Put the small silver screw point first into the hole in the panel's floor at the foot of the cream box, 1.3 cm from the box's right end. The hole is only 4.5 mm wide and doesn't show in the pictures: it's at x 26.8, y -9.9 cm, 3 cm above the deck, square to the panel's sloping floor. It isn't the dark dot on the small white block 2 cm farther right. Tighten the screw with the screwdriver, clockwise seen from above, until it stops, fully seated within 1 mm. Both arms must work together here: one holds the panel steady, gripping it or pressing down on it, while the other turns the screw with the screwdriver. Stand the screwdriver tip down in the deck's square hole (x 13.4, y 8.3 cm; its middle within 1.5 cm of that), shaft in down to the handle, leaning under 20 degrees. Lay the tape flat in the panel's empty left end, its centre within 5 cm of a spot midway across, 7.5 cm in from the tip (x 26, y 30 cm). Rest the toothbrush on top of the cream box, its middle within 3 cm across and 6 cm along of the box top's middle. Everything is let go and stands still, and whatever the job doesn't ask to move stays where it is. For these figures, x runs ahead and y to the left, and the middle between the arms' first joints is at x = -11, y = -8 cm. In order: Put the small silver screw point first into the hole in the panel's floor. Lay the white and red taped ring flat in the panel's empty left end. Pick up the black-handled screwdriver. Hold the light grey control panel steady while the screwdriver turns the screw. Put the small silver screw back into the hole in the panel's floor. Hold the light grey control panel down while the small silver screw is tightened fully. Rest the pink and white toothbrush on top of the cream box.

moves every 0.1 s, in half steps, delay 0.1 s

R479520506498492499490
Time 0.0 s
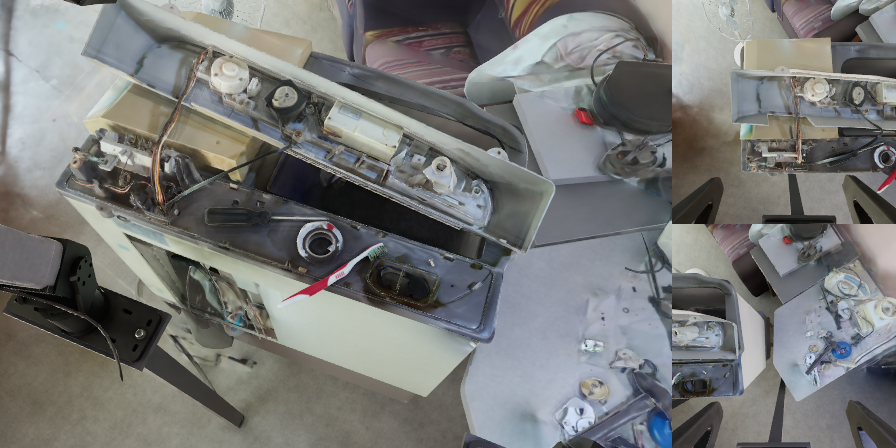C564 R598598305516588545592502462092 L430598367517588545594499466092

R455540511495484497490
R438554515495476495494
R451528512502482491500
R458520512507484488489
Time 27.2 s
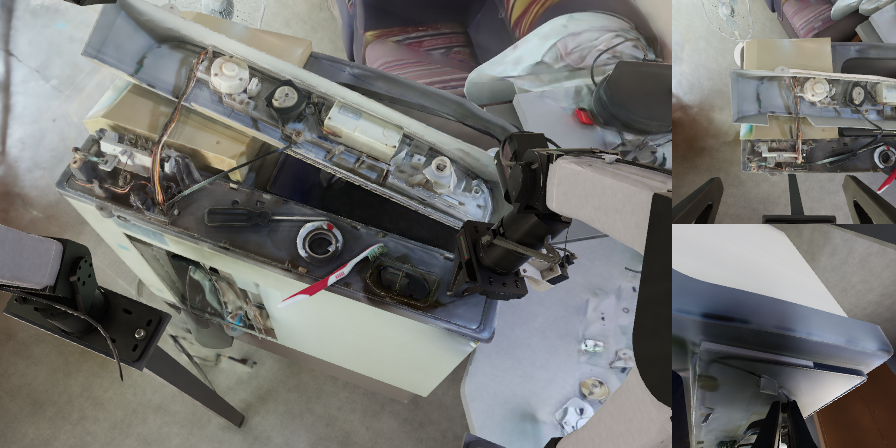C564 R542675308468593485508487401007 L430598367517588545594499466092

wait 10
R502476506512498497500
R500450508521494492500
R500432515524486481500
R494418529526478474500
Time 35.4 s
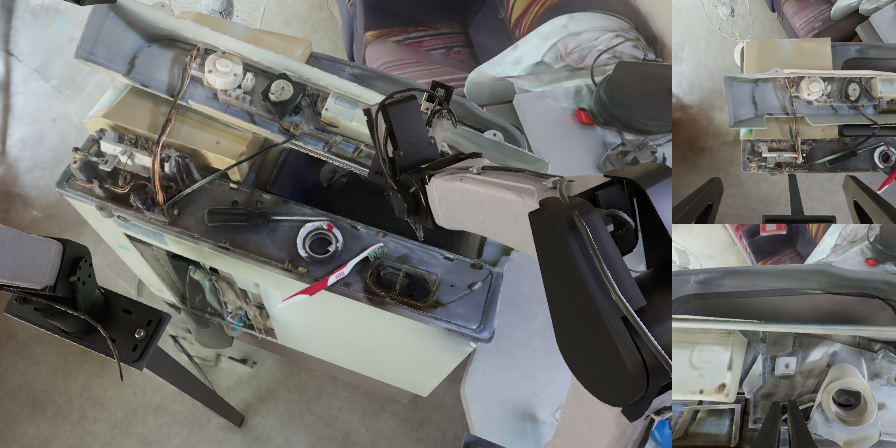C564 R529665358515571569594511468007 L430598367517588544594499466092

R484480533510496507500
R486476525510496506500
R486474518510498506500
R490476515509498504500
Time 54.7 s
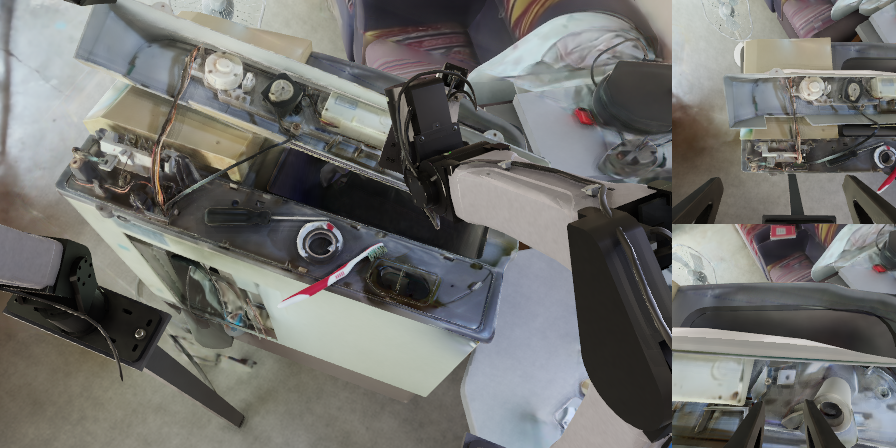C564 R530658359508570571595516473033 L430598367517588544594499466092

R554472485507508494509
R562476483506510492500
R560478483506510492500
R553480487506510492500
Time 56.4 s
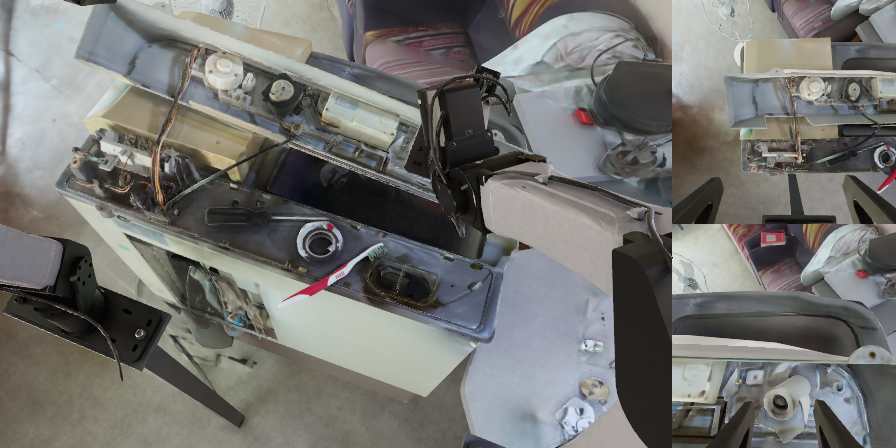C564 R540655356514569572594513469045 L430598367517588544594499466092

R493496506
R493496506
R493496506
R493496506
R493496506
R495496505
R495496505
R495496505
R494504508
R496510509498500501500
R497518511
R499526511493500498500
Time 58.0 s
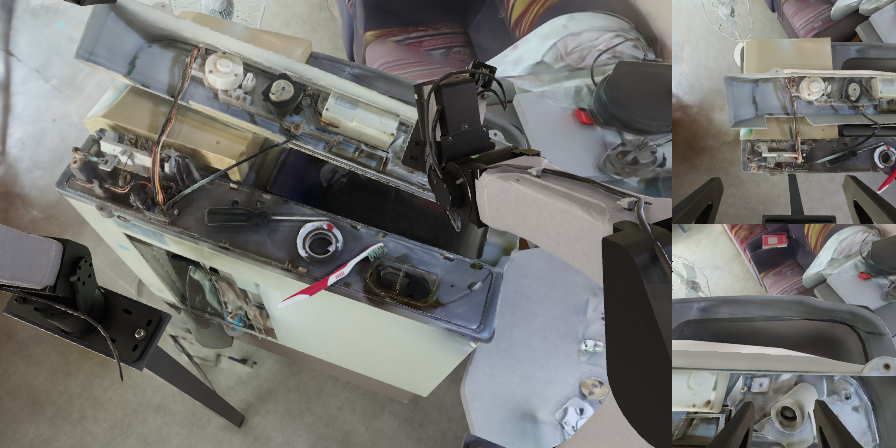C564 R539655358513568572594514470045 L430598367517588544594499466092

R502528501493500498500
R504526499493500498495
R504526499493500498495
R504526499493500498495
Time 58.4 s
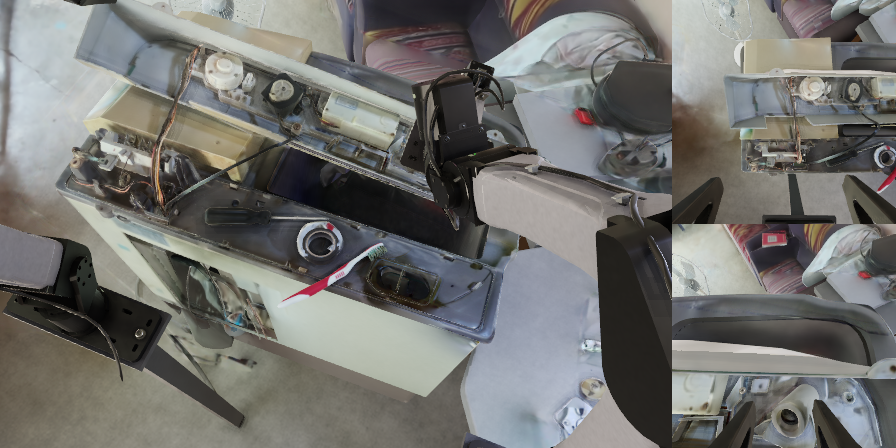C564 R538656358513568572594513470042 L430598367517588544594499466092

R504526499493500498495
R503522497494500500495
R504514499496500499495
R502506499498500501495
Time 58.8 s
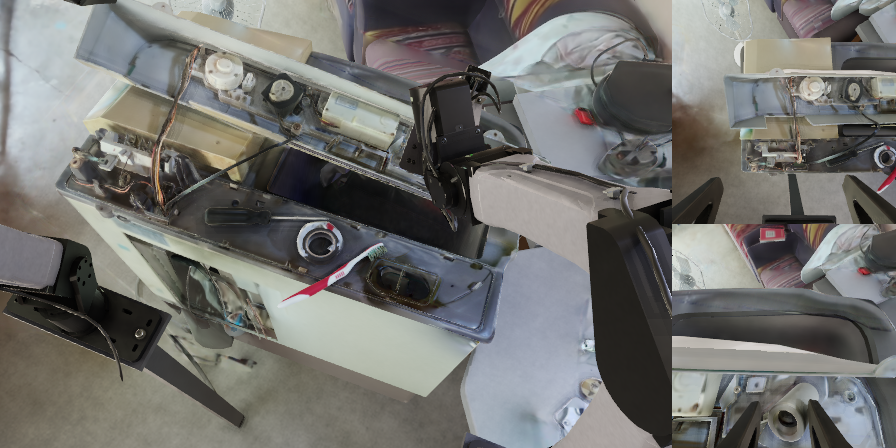C564 R539658358514570570594512469035 L430598367517588544594499466092

R499504498498500501495
R498504499498500501495
R498504499498498501495
R498502501498498501495
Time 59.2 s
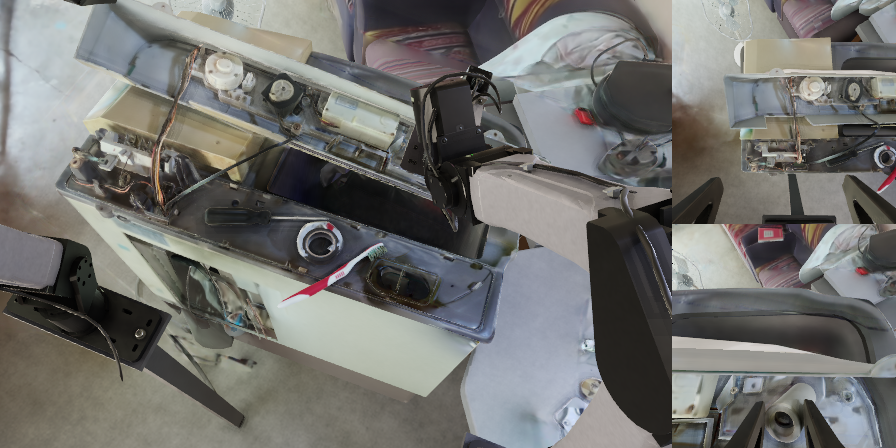C564 R539658358515570570594512469029 L430598367517588544594499466092

R498502501499498502495
R498502499500498500495
R498502499500500500508
hold
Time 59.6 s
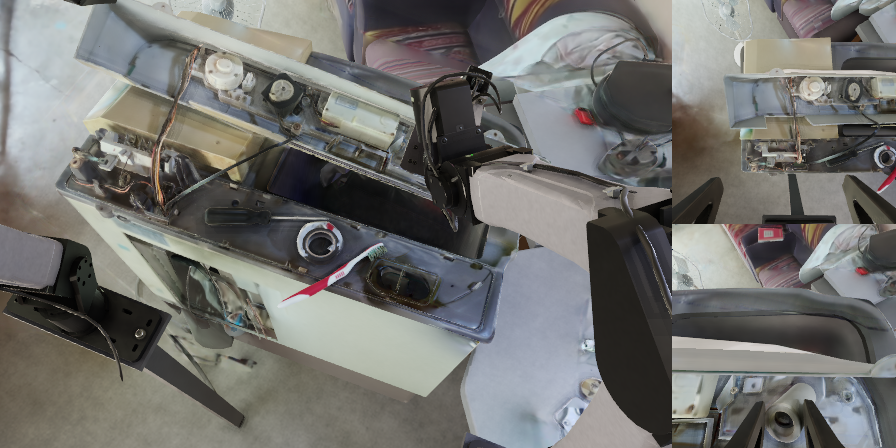C564 R539658358515570570594512469029 L430598367517588544594499466092

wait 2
R501502496
R499502490
R500502485500504500500
R501502481
R500502477
R501504473498506501500
R501504466498506501500
R500504463498508501500
R501504458498510501500
R502504454498510501500
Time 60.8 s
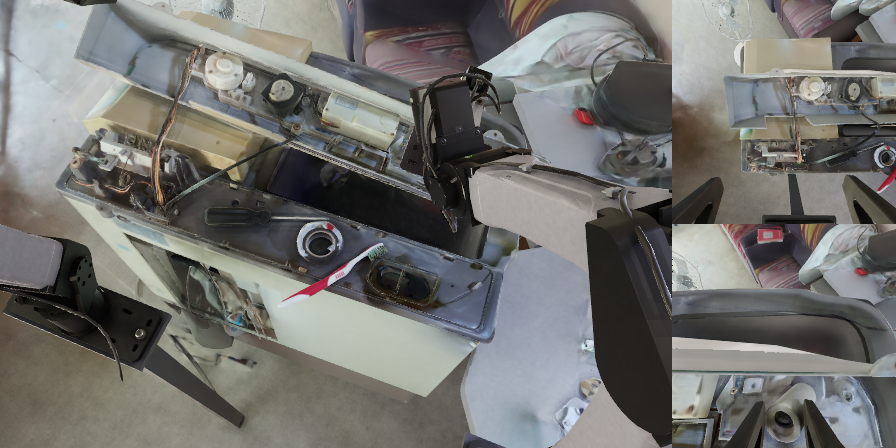C564 R539658358516569570594511468029 L430598367517588544594499466092

R502504449496508501500
R502504448496508501500
R503504453494506502500
R505504457494506502500
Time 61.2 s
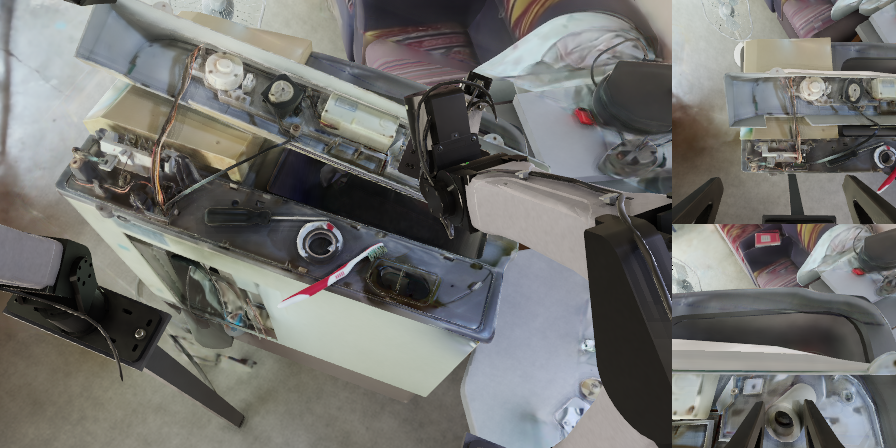C564 R539658357517568571593512466029 L430598367517588544594499466092

R505504459494504500500
R505504459494504500500
R505504459494504500500
R507504465493504498500
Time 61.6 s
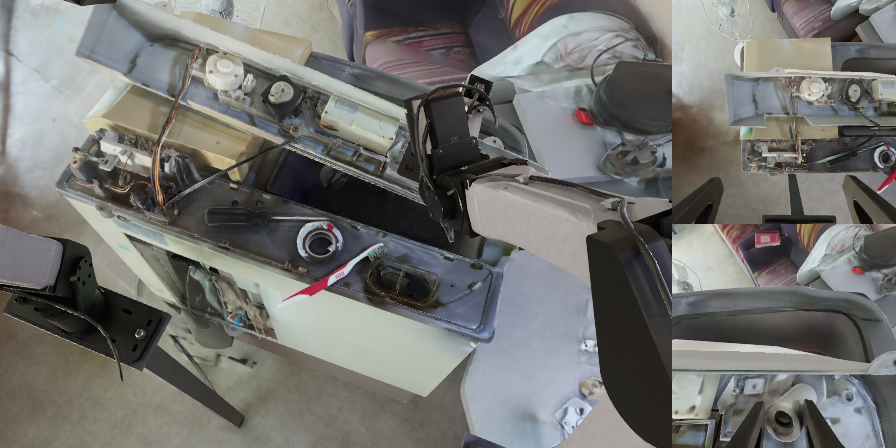C564 R538658355517568571593514465029 L430598367517588544594499466092

R508504477495502497500
R509506487495502495500
R510506491496502495500
R509504495
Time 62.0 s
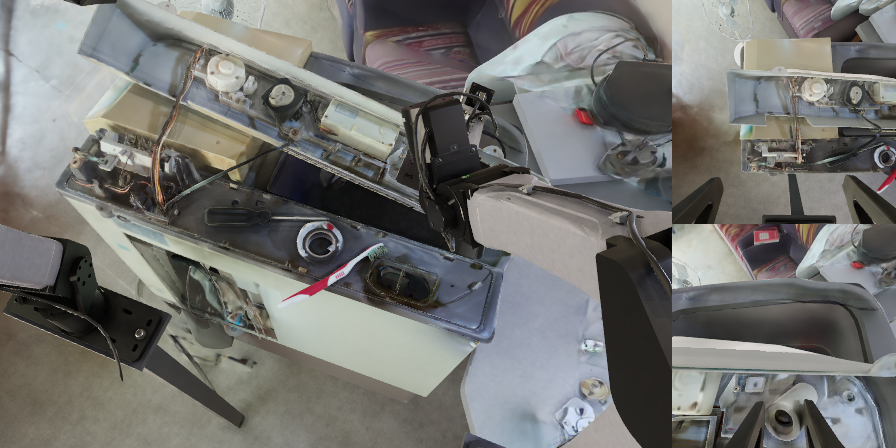C564 R538658352516569570592515464029 L430598367517588544594499466092

R508502498
R508504498
R510504497
R508504498
R508502498
R508504498
R508504498
R508502498
R508502498
R508502498
R506502498
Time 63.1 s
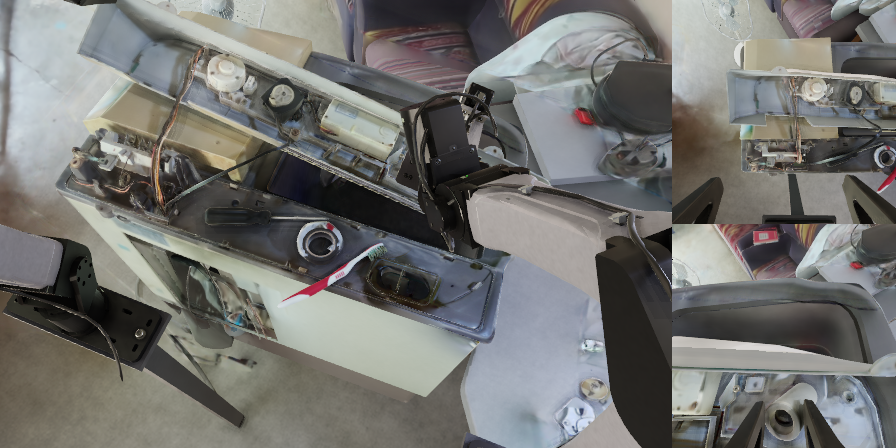C564 R538658352517569570592514464029 L430598367517588544594499466092

R504504499
R504502499
R504502499
R504502499
R502502499
R502502499
R504502499
R504502499
R502502499
R501502498
R505502496
R509502495
R510502493
R512502490
R512502492
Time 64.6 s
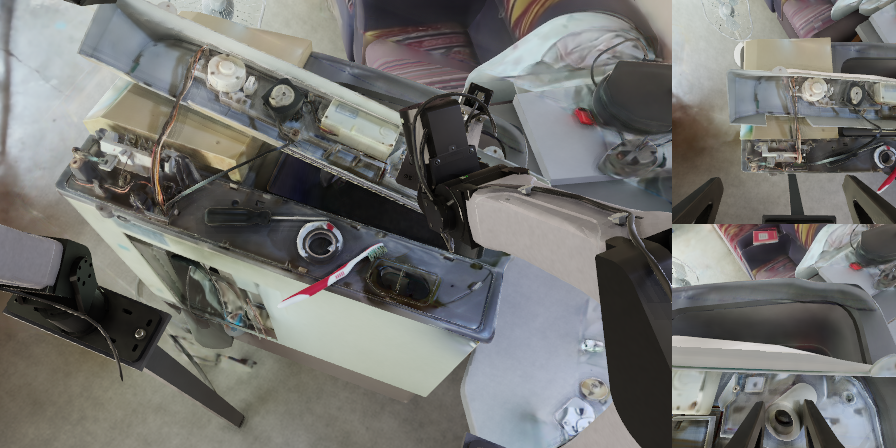C564 R538658352517569570593513464029 L430598367517588544594499466092

R512504492
R510504493
R510504493
R512504492
R512504492
R512504492
R510504493
R510504493
R512504492
R510504493
R510504493
R512504492
R507504496 L519514486499516504495
R501504498 L536528471500532508495
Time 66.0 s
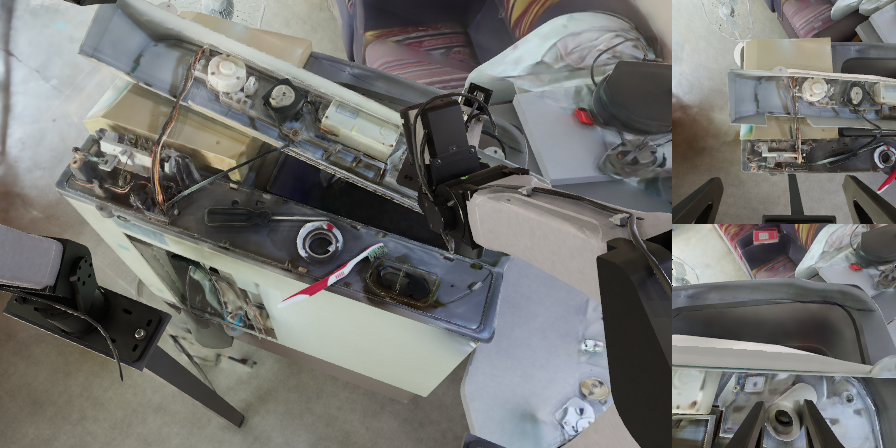C564 R538658352517569570593513465029 L430598367517588544594499466092

R501504498499502502517 L551542459499546511492
R501504498499502502517 L556540455504554513494
R497500503501500504509 L555534460508556512492
R490496509504498507500 L556534463508556512495
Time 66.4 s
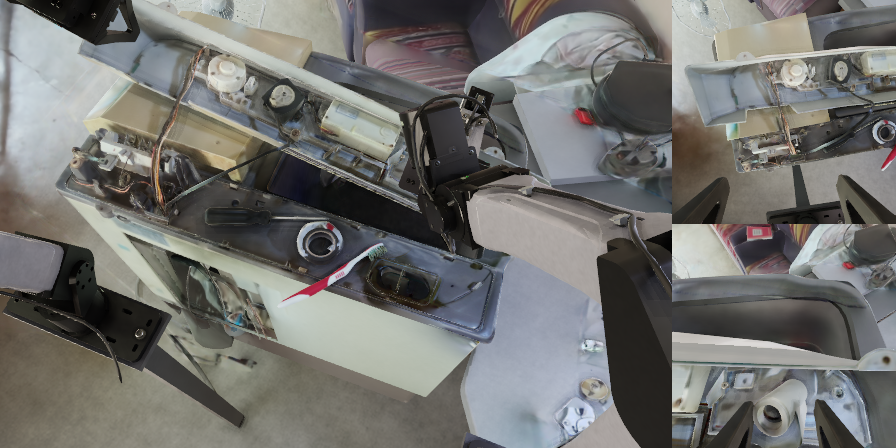C564 R539659350520570568593509463045 L437605360521591537585502447082

R490482509509498510500 L554536464506556513492
R491468507511500511500 L554538464506556513494
R492452500513500511500 L554538464506556513492
R493438496516500512500 L552538463508554512494
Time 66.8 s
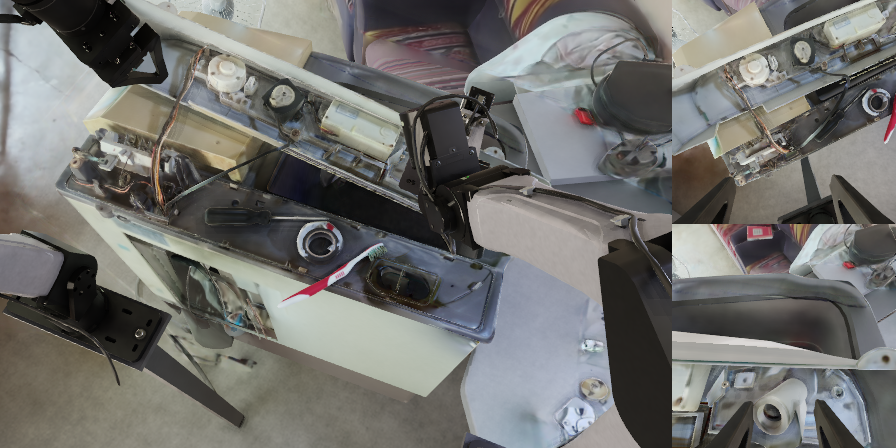C564 R539659350520571568593509464045 L445610354525592530568505427073

R493422483518500512500 L552538463508554512492
R484412480518500514500 L550540463508554512494
R476410474522498527500 L550540465508554512492
R473412470525496543500 L550540465508554512494
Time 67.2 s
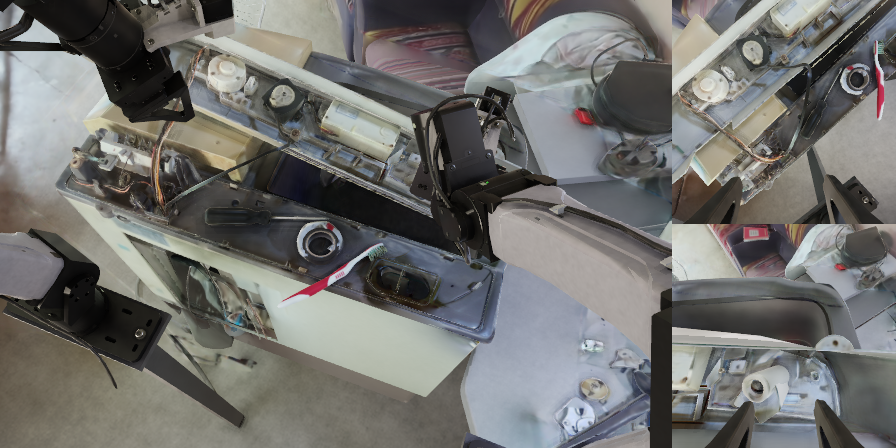C564 R543651344522570568592508462045 L456618346528594521541508409062

R470426469526494555507 L552542464508554512492
R464436477527492565507 L552546464506554515495
R463444486528490571508 L553550466504554515492
R459444489529488575505 L553554466502554516494
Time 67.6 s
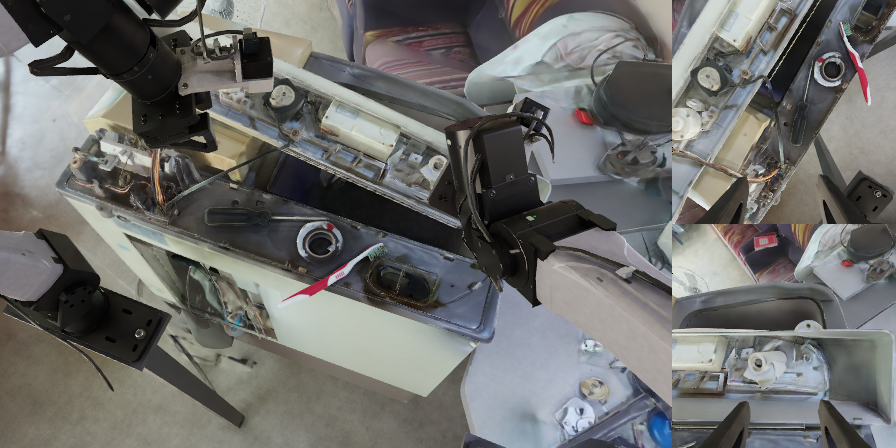C564 R544644335512569571589524462053 L464624338528595514514511402052

R452434493534486578506 L551554467502554516492
R448420500539486578500 L552554464502554516494
R447410504543486579506 L554556464502556516492
R449404504543484579505 L554560462502556516494
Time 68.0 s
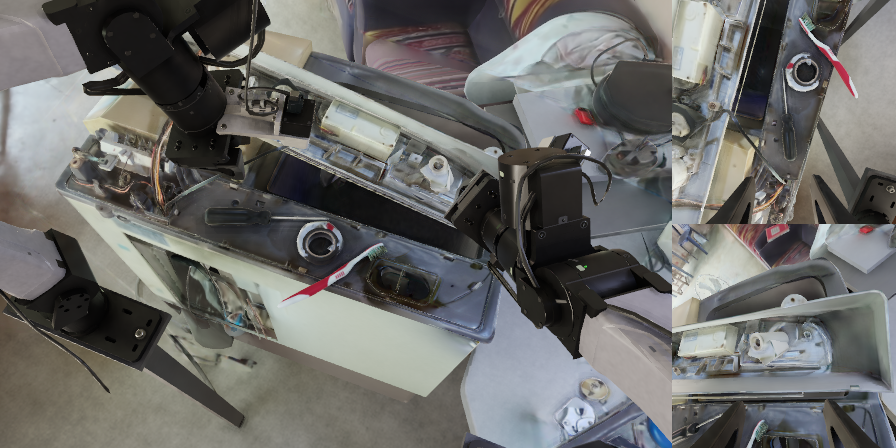C564 R546644327497568574579546461060 L473631332525597507486511402042

R448412515541484563500 L550568463502552514492
R449416525536484546500 L548574464504550513495
R447422534534482532500 L536564471503540512500
R453426534532484526500 L535570476503532510500
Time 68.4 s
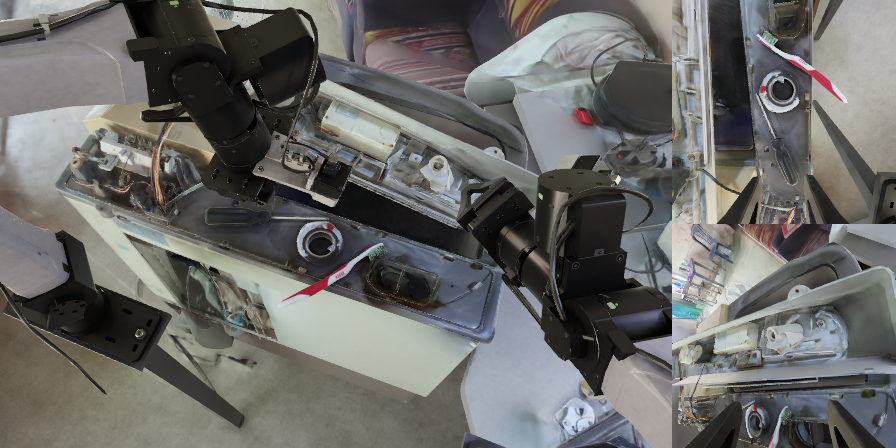C564 R545641324486562577568563462063 L481639327520598501463509407034

R458428535532486524500 L532576481502526508500
R462428534531488522500 L523566485502520506500
R465432531530488519500 L518566489504514505500
R473440528527490515500 L515560494503508503500
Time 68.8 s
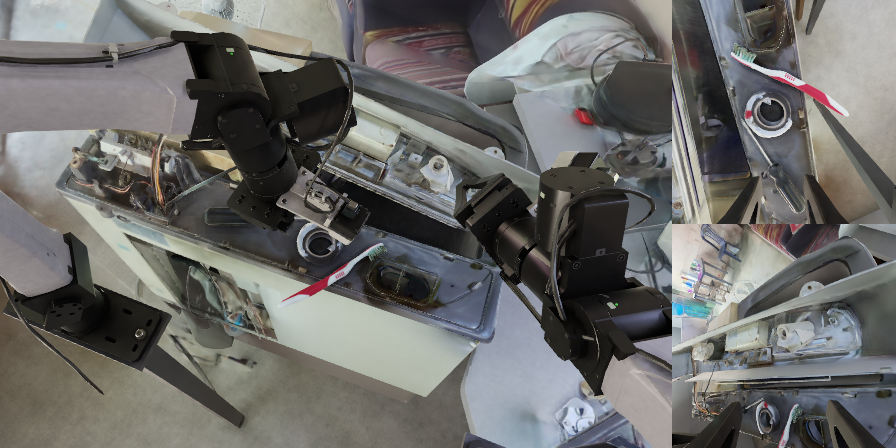C564 R543639325480559578565568466063 L487649323517599499450507414034

R478446525524492512500 L512562492503506503500
R485454521521494509500 L505550495501506504500
R492462517516498504500 L503542495
R497472513513500501500 L505538496
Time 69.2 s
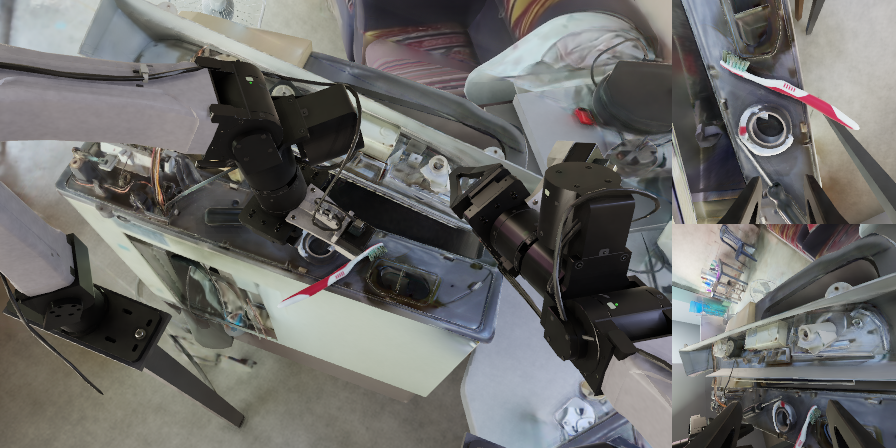C564 R540635327474552581562573473063 L489656322517599499448508415034

R500480508508500500500 L502540493
R502486508 L498542492500502506500
R503492503 L496538493500502506500
R501496502 L496536493500502506500
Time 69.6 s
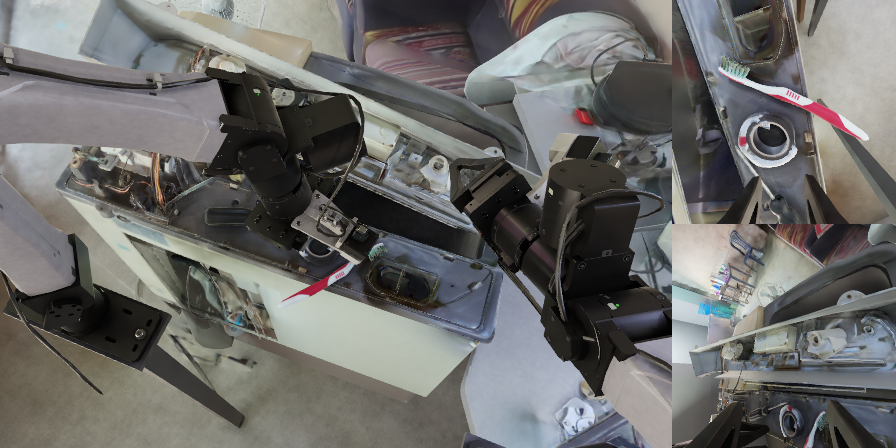C564 R539633328474549583562575476063 L490659322518598499448509415034

L496536493500502506500
L495534491500502508500
L492528492500500508500
L490522493500500508500
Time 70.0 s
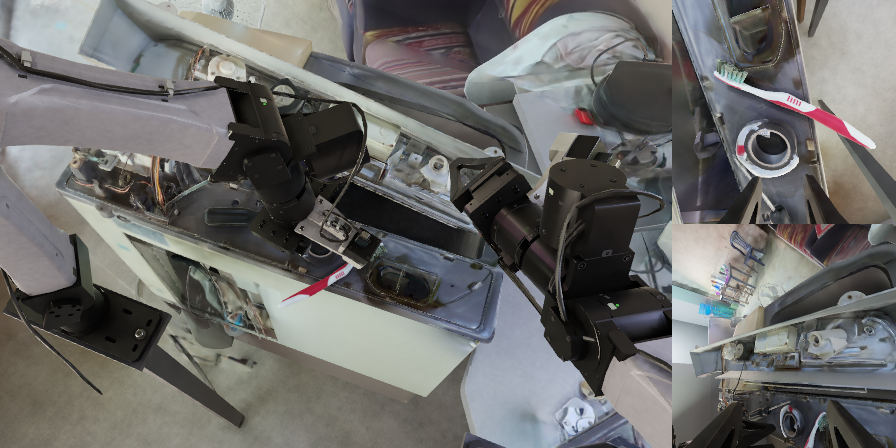C564 R539633328474549583562575476063 L491662322519598499447509416034

L488520495500500506500
L486520496500500508500
L486520494500500508500
L488516495500500508500
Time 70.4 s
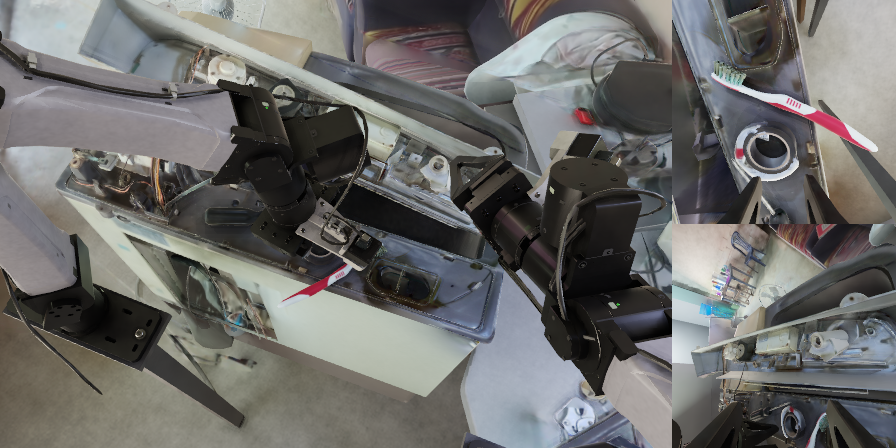C564 R539632328473548583562575476063 L491663321518598499447509416034

L491510496
L496504499
L496502499
hold
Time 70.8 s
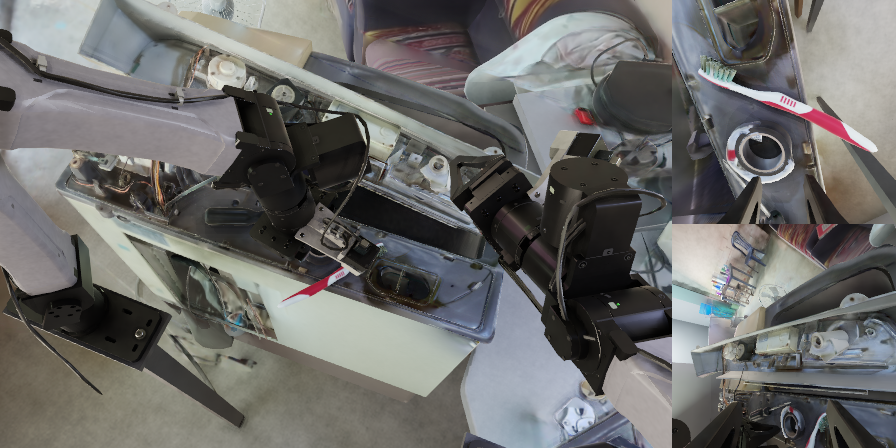C564 R539632328473548584562575477063 L490665321516599500446508416034

hold
L499514498
L504528499
L506536498
L511532501
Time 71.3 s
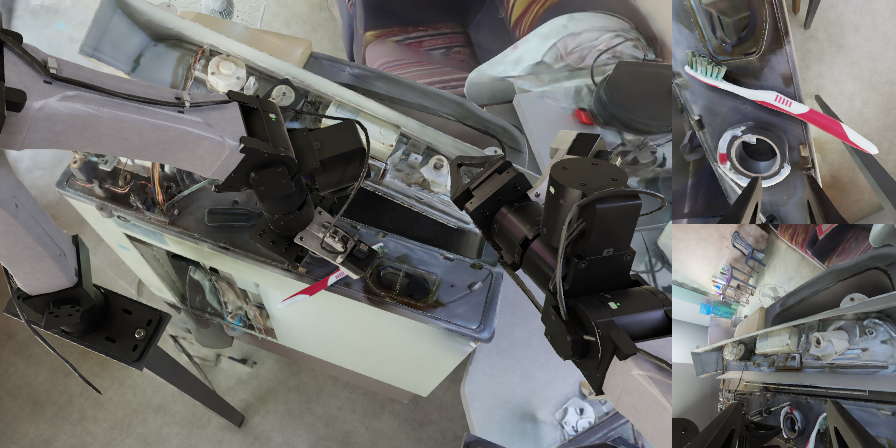C564 R539632328473548584562575477063 L489668321513599499446506416034

L516522504500500494500
L516512504502500493500
L516510504502500493500
L513512503
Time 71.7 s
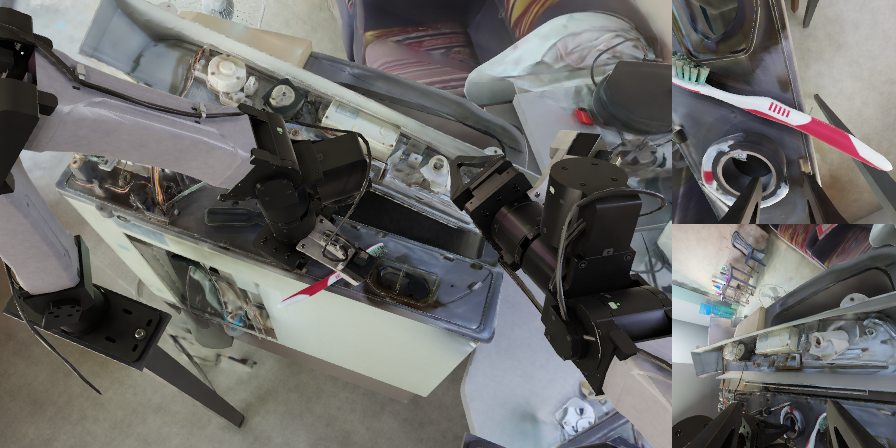C564 R539632328473548584562575477063 L490672320513599499446506416034

L511514503
L511516503
L511514503
L511508503
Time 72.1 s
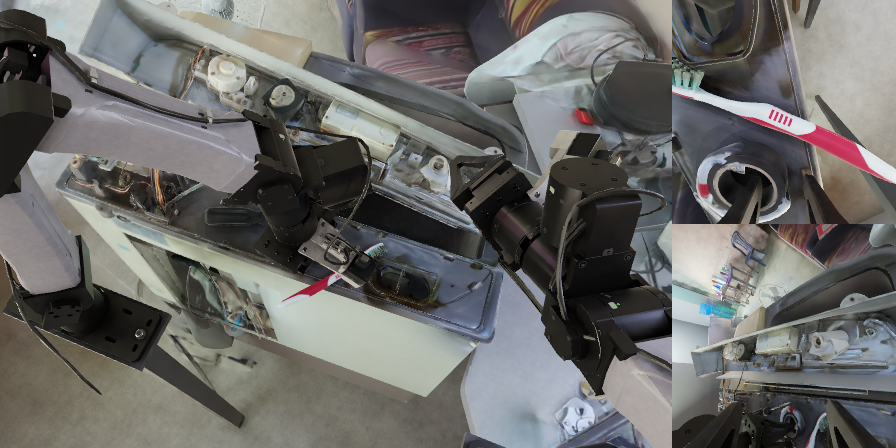C564 R539632328473548584562575477063 L490674321514599499446507416034

L509502502
L509502502501500496495
L509502502501500496495
L509502504501500496490
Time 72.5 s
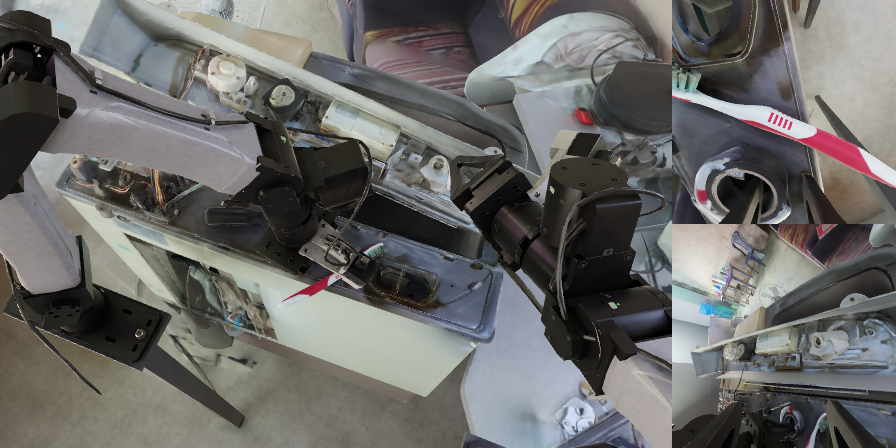C564 R539632328473548584562575477063 L490675320514599499446507416031

L509502504501500496490
L507502504501500496490
L505502505499500498490
L505502503499500498491
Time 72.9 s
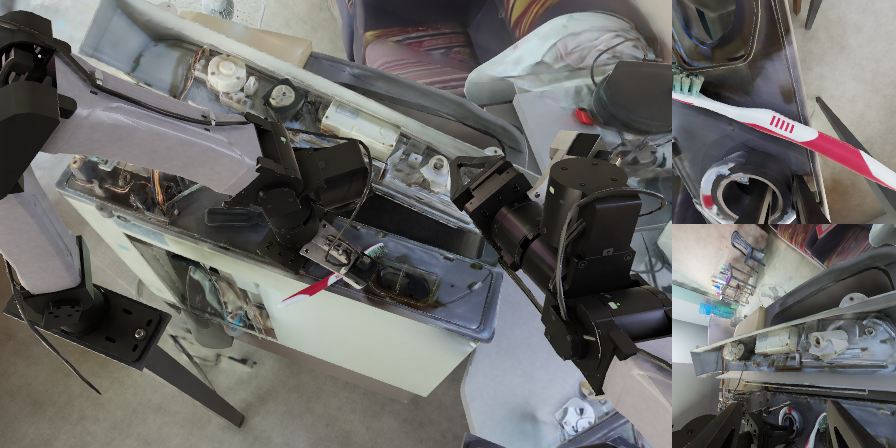C564 R539632328473548583562575476063 L491675320515599499446507416019

L503502503500500500493
L503502503500500500495
L503502503500500500495
L503502503500500500505
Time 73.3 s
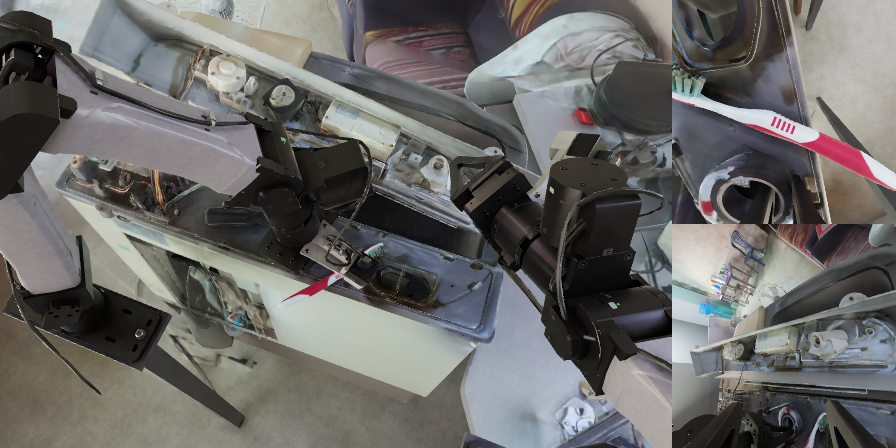C564 R539632328473549583562575476063 L491675320515599499446508416014

hold
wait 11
L500470500502500491500
L495440497504500484500
L489400491503500489500
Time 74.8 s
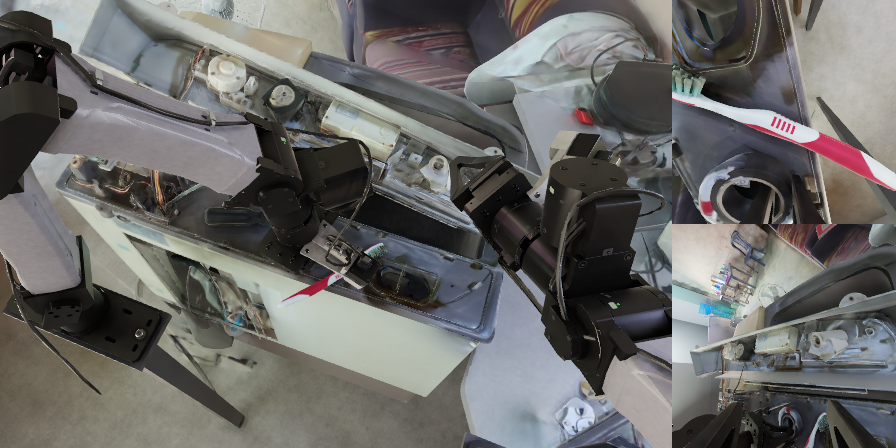C564 R539632328473549583562575476063 L491674320515599499446508416014

L485364483501500496500
L464348498499500504500
L441348511496500509500
L401364532497500511500
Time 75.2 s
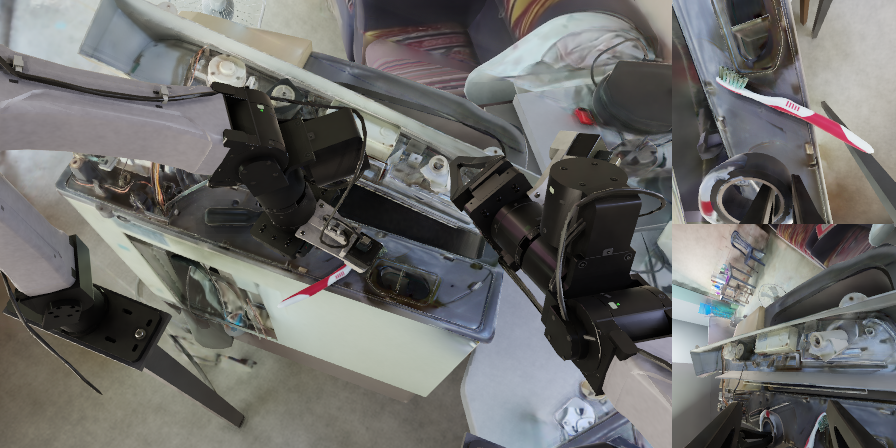C564 R539632328473549583562575476063 L492661321520598501447512416014

L377378549497502511500
L381400548496504509500
L396414538495506505500
L412424527495510504500
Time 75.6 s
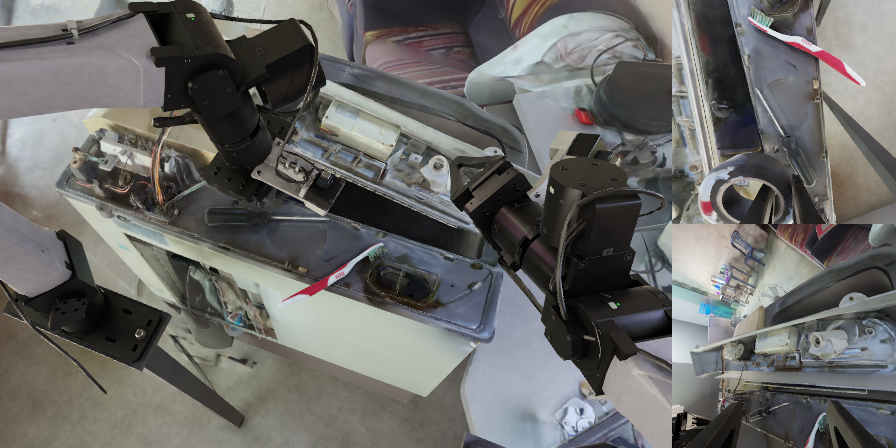C564 R539632328473549583562575476063 L479645331517599503452511413014

L435438512494510502500
L440442517496508499500
L440444523496504499500
L431442536498498501500
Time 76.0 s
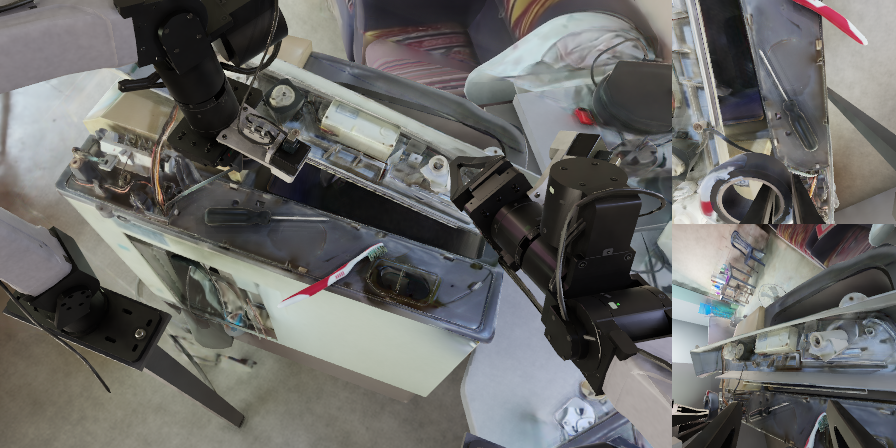C564 R539632328473549583562575476063 L469640338513599502452508413014

L446448522
L448460523498500501500
L444470530497496503500
L436470545497490505500
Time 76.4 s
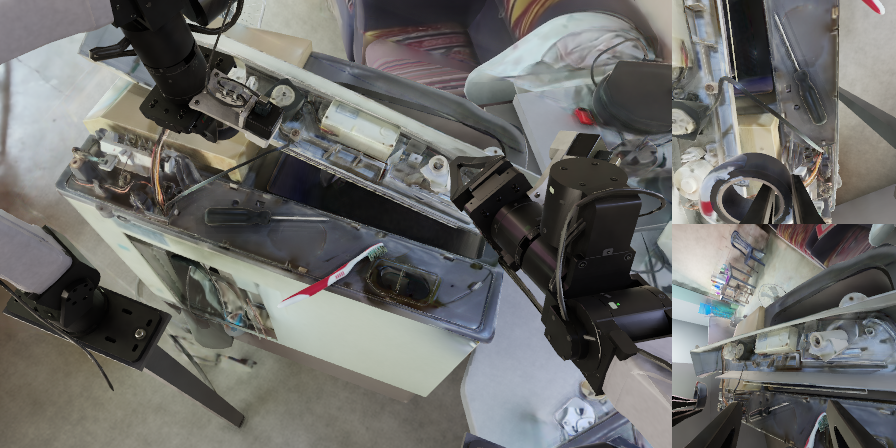C564 R539632328473549583562575476063 L460635347512599504457509410014

L450474531497496505500
L452476530498496507500
L446476536500494508500
L436474551501488510500
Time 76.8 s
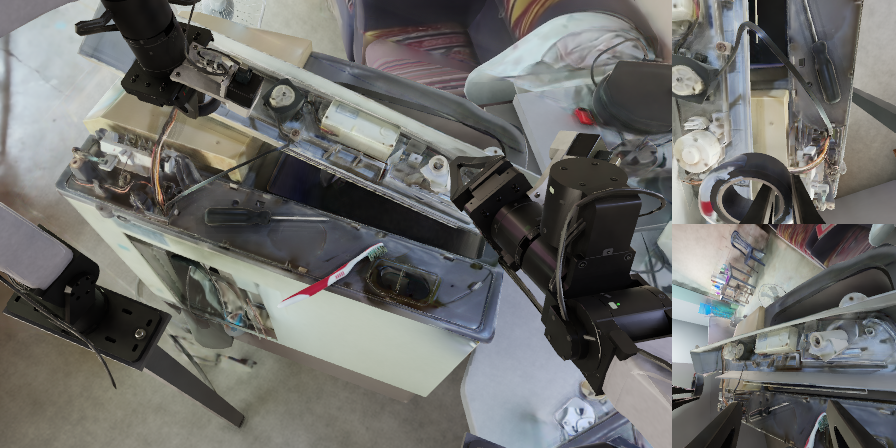C564 R539632328473549583562575476063 L453635356510599504464508407014

L448476536500492508500
L449474533500494508500
L446474536500494508500
L435474549501488510500
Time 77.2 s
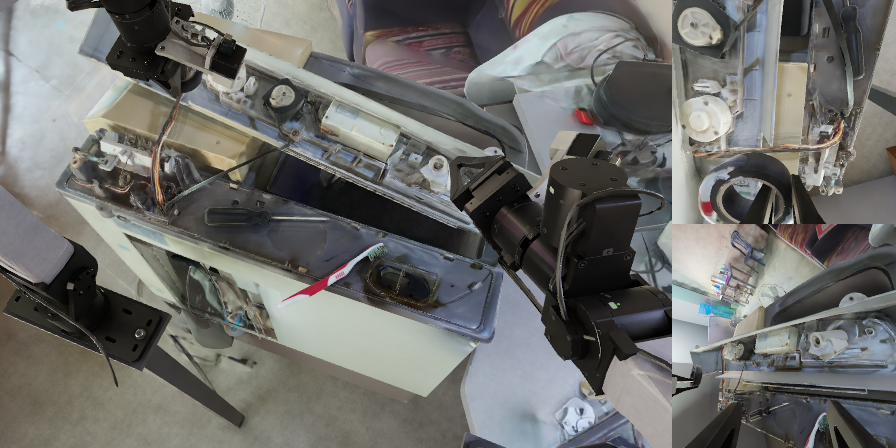C564 R539632328473549583562575476063 L446635365506600506471508405014

L447476534500492508500
L451482533498494509500
L451484539498494507500
L450484543498494507500
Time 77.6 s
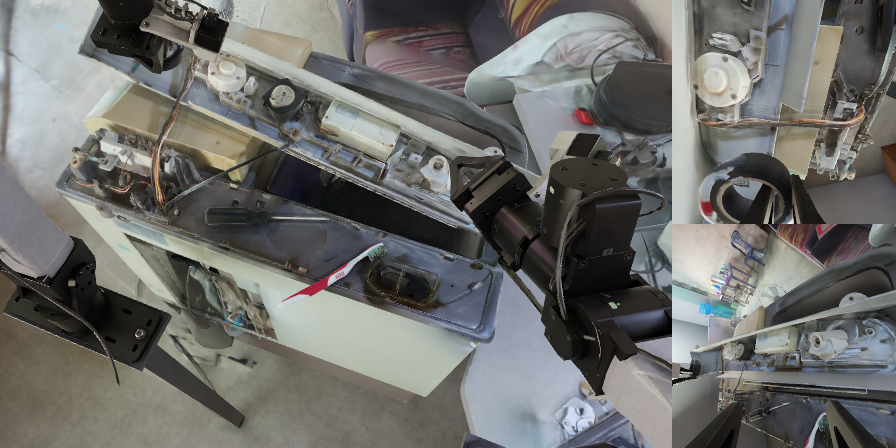C564 R539632328473549583562575476063 L440635374503600507477508403014

L456498542498496507500
L467508536
L478522531
L483532530
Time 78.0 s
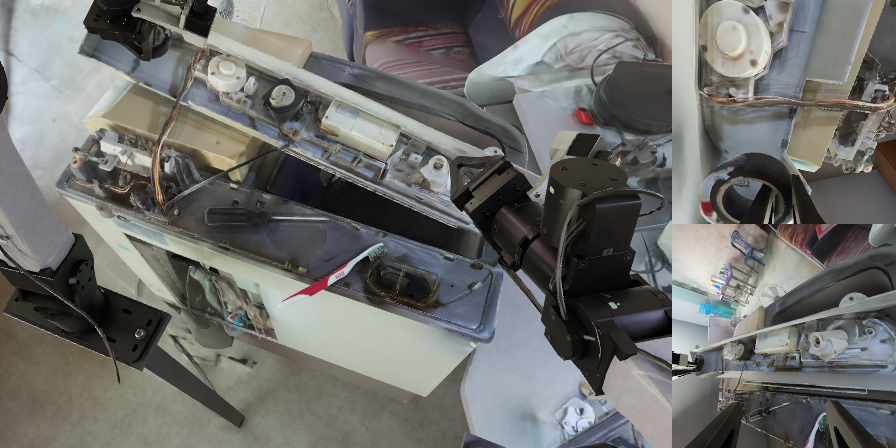C564 R539632328473549583562575476063 L433639383499600505482505402014

L489536522506504500500
L494542508
L494536502
L494528502
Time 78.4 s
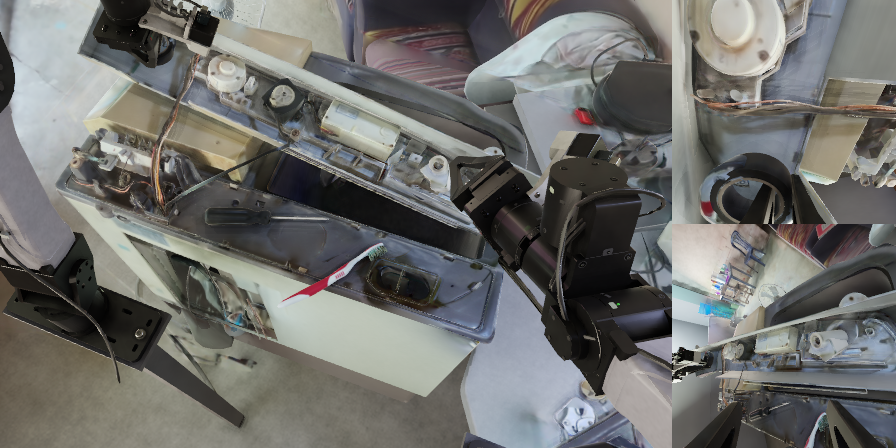C564 R539632328473549583562575476063 L432646386499600506482506402014

L494522502
L493520498
L493516498
L493512496
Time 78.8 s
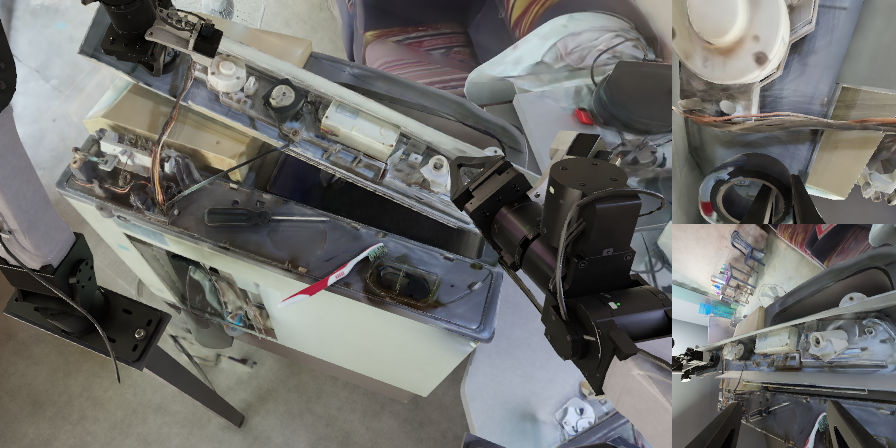C564 R539632328473549583562575476063 L433651387500600508482507402014

L492510494
L493510491
L493512491
L493510491
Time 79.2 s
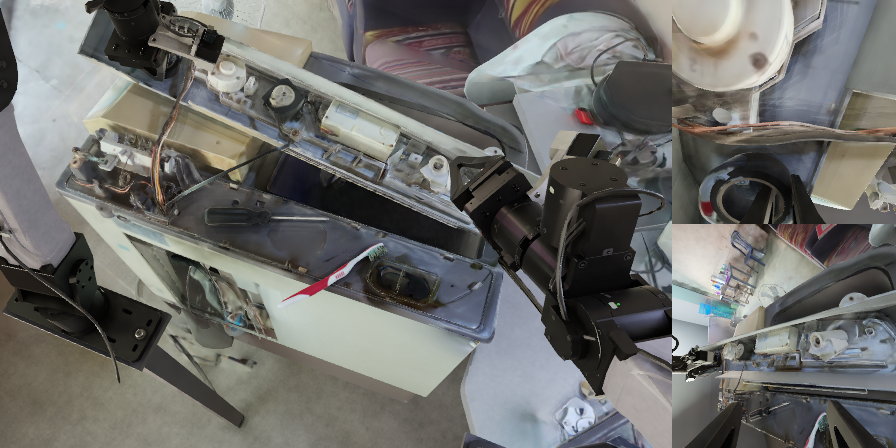C564 R539632328473549583562575476063 L433654387500600508481508402014

L493504491
L493498491
L493496490
L493496490
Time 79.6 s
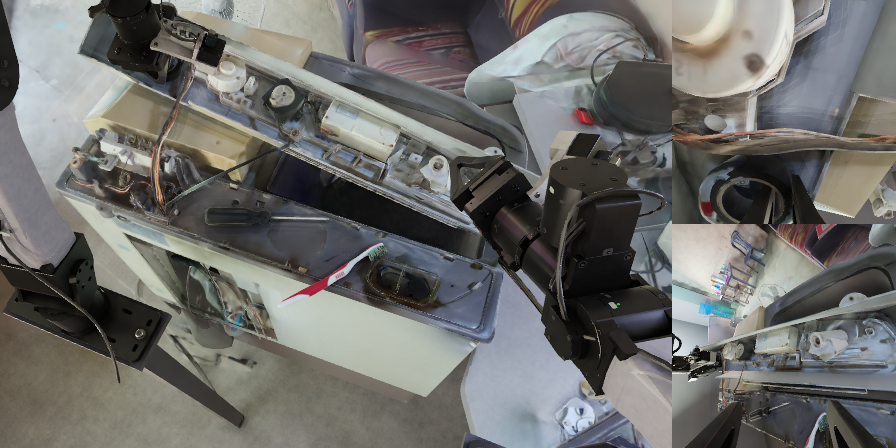C564 R539632328473549583562575476063 L433656387500600508481508402014

L493496490
L493496490
L493496490
L493496491
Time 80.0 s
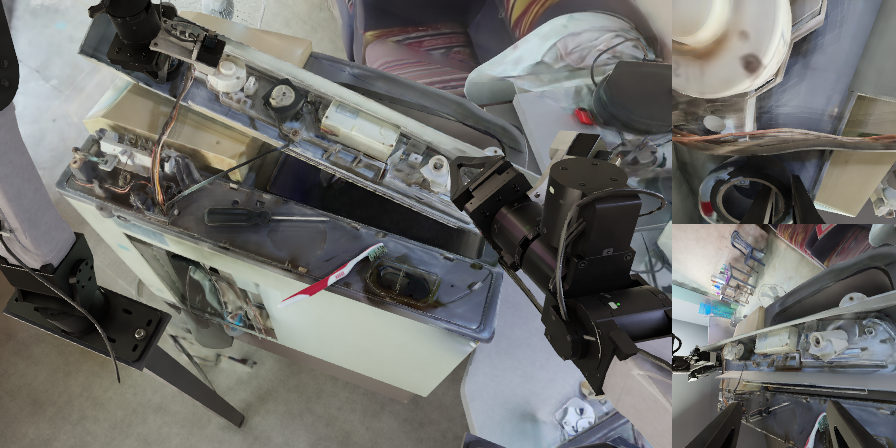C564 R539632328473549583562575476063 L433656387500600508480508402014

L495496491
L495496491
L495496491
L495496491
L497496490
L498496492
